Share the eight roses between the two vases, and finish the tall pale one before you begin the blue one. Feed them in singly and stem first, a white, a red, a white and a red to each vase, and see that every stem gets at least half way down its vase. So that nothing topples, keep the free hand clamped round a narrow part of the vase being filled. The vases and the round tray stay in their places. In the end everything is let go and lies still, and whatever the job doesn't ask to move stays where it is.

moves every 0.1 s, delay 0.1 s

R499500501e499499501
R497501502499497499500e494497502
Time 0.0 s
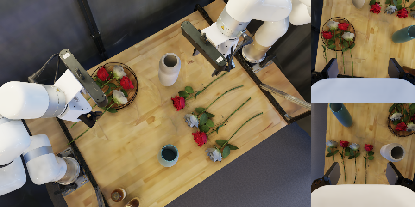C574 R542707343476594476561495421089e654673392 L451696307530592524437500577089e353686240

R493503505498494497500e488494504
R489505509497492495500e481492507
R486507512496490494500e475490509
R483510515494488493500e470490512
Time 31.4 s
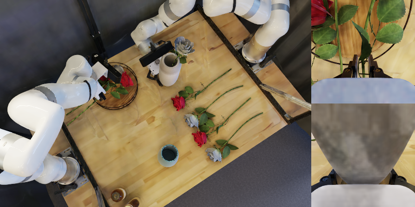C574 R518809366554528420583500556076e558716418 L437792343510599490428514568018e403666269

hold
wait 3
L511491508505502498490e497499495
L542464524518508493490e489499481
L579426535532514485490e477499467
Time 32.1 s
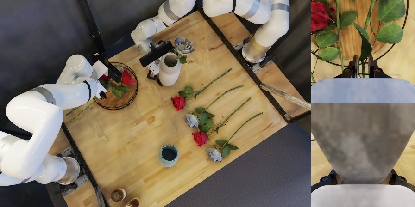C574 R518809366554528420583500556076e558716418 L444786348514599501432509573018e399666264

L604391527539518478490e466502461
L604373507539518474490e459506464
L583379489533516474490e460509473
L549417483520510482490e471507484
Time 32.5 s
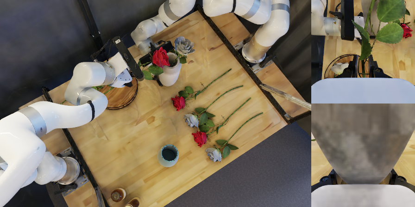C574 R518809366554528420583500556076e558716418 L484739354551575543451485586018e389667253

L517466490507503493490e487504494
L503494498
hold
hold
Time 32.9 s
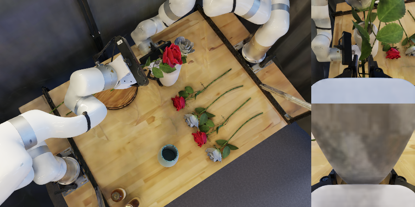C574 R518809366554528420583500556076e558716418 L488730351556569546452482586018e383668250

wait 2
L503497502501500499490e501499502
L511489508503498496490e507498505
L521478516505495491490e514496510
L531469521507494487490e522494515
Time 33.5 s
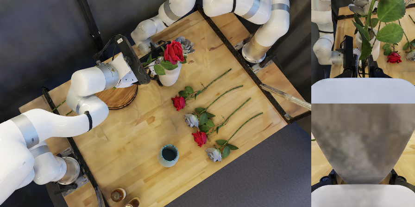C574 R518809366554528420583500556076e558716418 L493725355559562551447482583018e387667253

L537464522508493484490e527494518
L540461521509492482490e531495520
L540461519509493481490e534497521
L538463515508493481490e534499522
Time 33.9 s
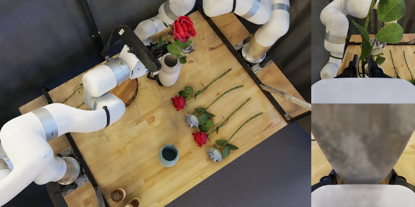C574 R518809366554528420583500556076e558716418 L508707364566537565434489574018e398666260

L530467514508493481490e534501520
L527472507507494482490e532503517
L521481504505495485490e527504514
L516486501504497489490e521504511
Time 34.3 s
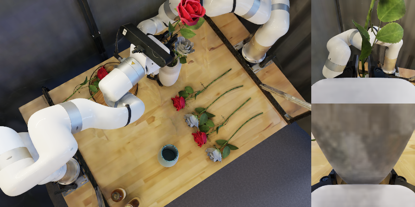C574 R518809366554528420583500556076e558716418 L517695368566514574425499567018e408666266

L510493500502498494490e512502507
L504498500e505501503
L502499499
hold
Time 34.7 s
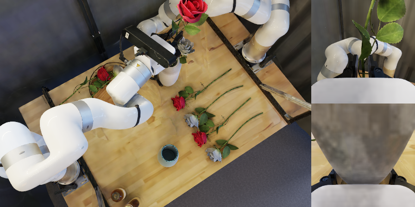C574 R518809366554528420583500556076e558716418 L520693369565507576424503565018e414667269

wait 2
L501505500503501499490
L501511501506501499490
L500521503505499501490
L501519501503499502490
